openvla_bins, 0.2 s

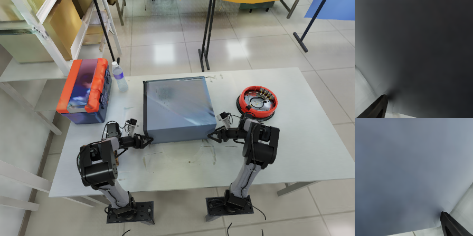R 190 85 1004, -85 6 52, 50 -21 84, 72. L -159 109 987, 81 -10 58, 58 5 -81, 72. Camera 956, -1 -54 -84

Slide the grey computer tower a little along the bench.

137 121 117 128 126 127 196 118 122 115 120 128 129 196
